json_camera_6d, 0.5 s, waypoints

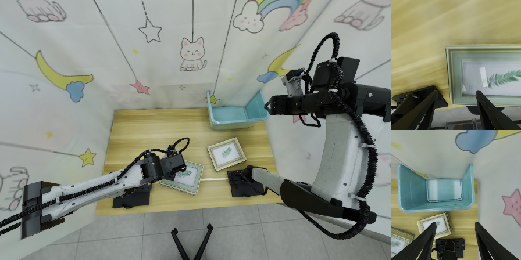R 324 -97 485, -6 -14 99, 100 -3 5, 67. L -144 200 596, -6 33 94, 96 28 -4, 68. Camera 722, 4 -33 -94
{"right": {"position": [0.324, -0.097, 0.485], "rotation": [-0.017, -0.989, -0.144, 0.998, -0.025, 0.053], "gripper": 0.067}, "left": {"position": [-0.144, 0.200, 0.596], "rotation": [0.275, -0.902, 0.332, 0.960, 0.278, -0.041], "gripper": 0.068}}

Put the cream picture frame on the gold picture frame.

{"right": {"position": [0.324, -0.097, 0.485], "rotation": [-0.017, -0.989, -0.146, 0.998, -0.025, 0.053], "gripper": 0.068}, "left": {"position": [-0.142, 0.214, 0.624], "rotation": [0.268, -0.902, 0.337, 0.962, 0.271, -0.038], "gripper": 0.068}}
